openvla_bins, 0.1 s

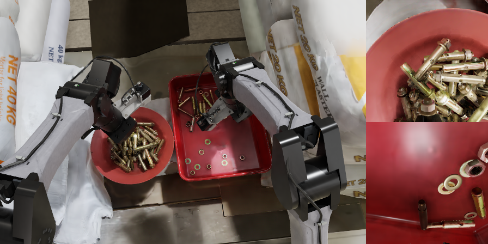R 154 -38 883, 27 20 94, -54 -78 32, 28. L -146 19 834, 20 26 94, 73 61 -32, 9. Camera 934, -2 -44 -90

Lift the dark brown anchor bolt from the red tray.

128 128 128 128 128 128 78 128 129 130 128 128 128 0
